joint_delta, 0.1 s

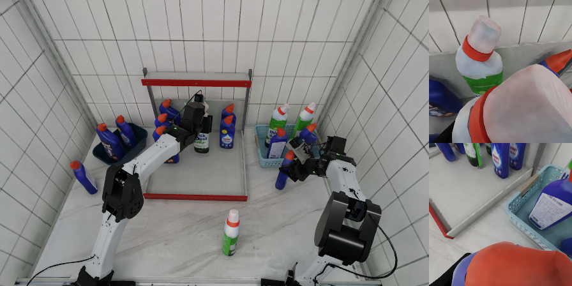R joints -15 98 74 -41 -46 -54, 404 -329 160, 53 57 -62, 71 -71 -5, 65. L joints -31 135 127 -19 -19 -9, 596 5 220, 88 -16 -45, -18 -98 0, 66. Camera -116 -57 900, 65 1 -76, 1 -100 0

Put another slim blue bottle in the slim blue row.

R499483511508478499460 L497490503530431489460
